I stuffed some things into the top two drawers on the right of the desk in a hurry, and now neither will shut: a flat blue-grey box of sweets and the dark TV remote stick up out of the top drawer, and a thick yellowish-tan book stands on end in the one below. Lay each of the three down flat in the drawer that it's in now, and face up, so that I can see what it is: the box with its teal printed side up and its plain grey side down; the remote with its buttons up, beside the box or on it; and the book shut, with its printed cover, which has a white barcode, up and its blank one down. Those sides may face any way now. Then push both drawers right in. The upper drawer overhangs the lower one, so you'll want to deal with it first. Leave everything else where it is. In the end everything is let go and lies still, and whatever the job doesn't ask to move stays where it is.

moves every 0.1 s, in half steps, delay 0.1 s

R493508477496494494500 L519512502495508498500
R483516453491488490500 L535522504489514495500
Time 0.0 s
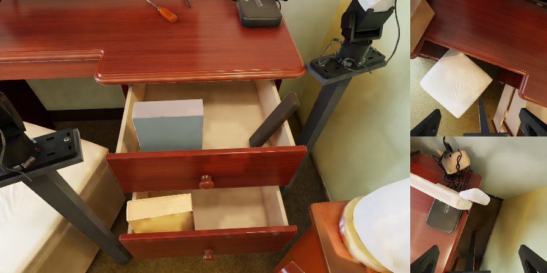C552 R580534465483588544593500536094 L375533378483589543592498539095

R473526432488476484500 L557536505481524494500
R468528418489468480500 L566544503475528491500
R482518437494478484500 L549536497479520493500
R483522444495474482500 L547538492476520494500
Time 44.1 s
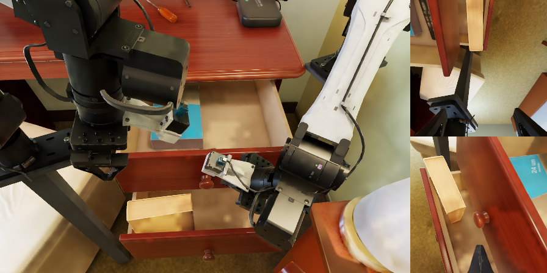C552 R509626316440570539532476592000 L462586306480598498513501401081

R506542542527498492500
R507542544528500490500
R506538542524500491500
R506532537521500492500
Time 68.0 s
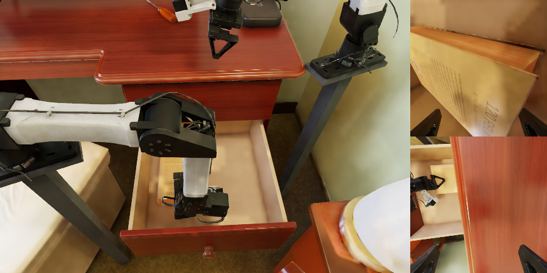C552 R507590390479597510506491599094 L482696345480578560503562421094

L483520475484498506500
L485518480488498503500
L488514488491498500500
L491512492
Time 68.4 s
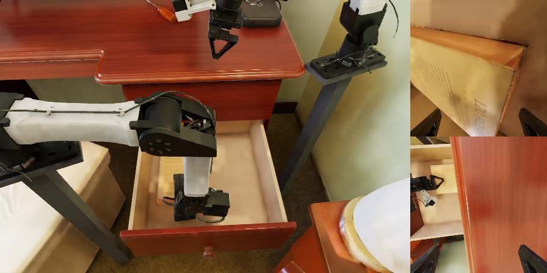C552 R507590390479597510506491599094 L481697342478581554503556417094

L493508497
L494506499
L495506502
L495506502
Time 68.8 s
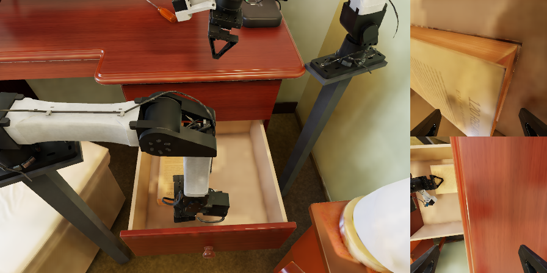C552 R507590390479597510506491599094 L481698342478582552503554416094

L495504502
L495502502
hold
hold
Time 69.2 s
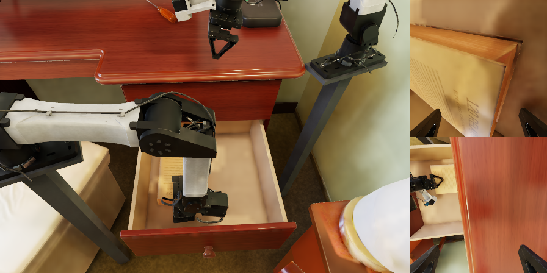C552 R507590390479597510506491599094 L480698342478582552503554416094

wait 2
L498480499
L500460496
L513448490495498502500
L549440487489498495500
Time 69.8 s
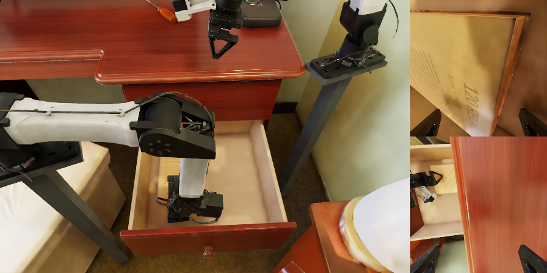C552 R507590390479597510506491599094 L475698341475581553500554416094

L590418489487496490500
L598400495486496492500
L601386503494500493500
L602380512502504495500
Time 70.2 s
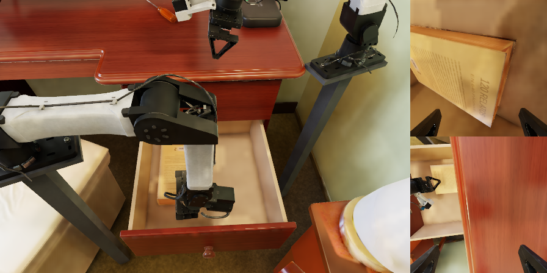C552 R507590390479597510506491599094 L485687340477584549503551414094

L606384498506510492485
L606384483511516490485
L594398469511520490460
L586408453511524490464
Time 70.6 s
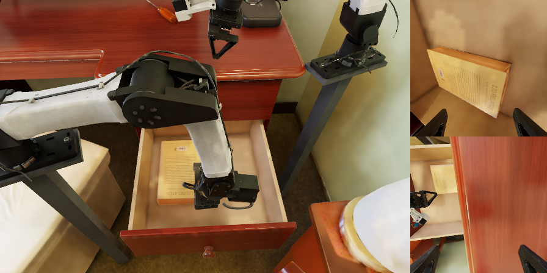C552 R507590390479597510506491599094 L501672338485584552501553415063

L579418449509522489481
L559434469507514490500
L561436465507514488467
L564434454506518485467
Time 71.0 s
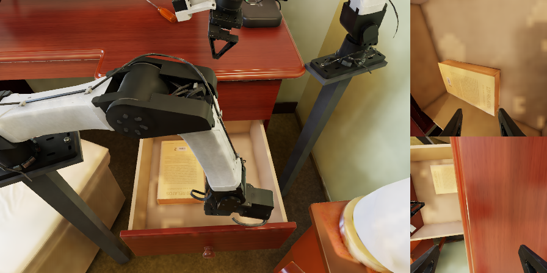C552 R507590390479597510506491599094 L508667331493583555494555417036

L574430441507520484484
L567434451505518485500
L570436445504516482488
L567440442502516481488
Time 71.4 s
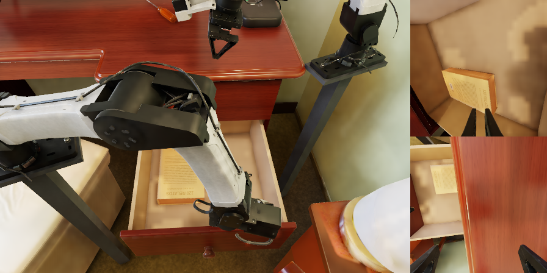C552 R507590390479597510506491599094 L513664322501582557488556418007

L570440430503518479500
L562442442502516481500
L559450434499516482500
L559454430497516481500
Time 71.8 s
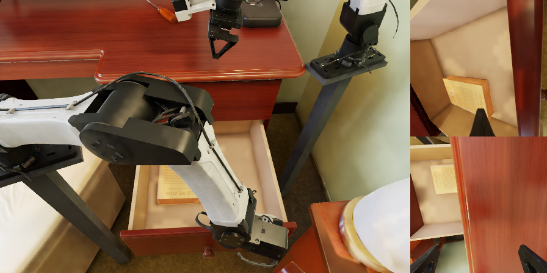C552 R507590390479597510506491599094 L517662312510582557482557420000

L565458417494518478500
L555462434495514481500
L543482431495516482500
L535500430494516484500
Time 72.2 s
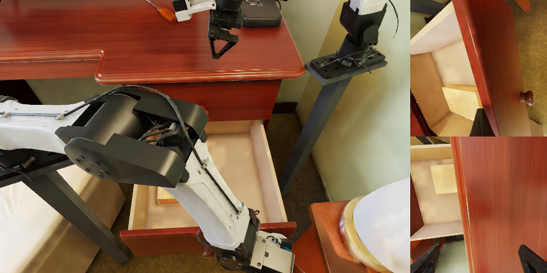C552 R507590390479597510506491599094 L521660301519582554478557421000

L534512427494516484500
L517540442496514489500
L501556459500512496500
L493560477501510498500
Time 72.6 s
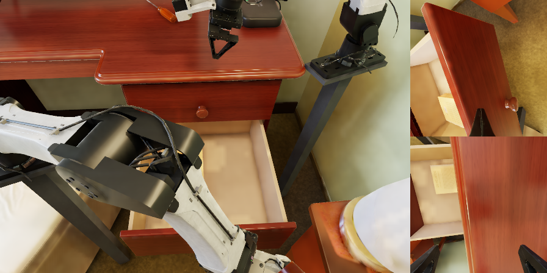C552 R507590390479597510506491599094 L522666292526582551474557422000

L497546486501506498500
L508528492500504496500
L514514497501502494500
L515510500501500494500
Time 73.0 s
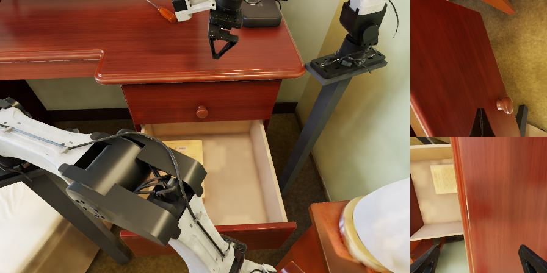C552 R507590390479597510506491599094 L518674292524582551470557423000

L512508503
L511508505502500496500
L511506505
L508508506
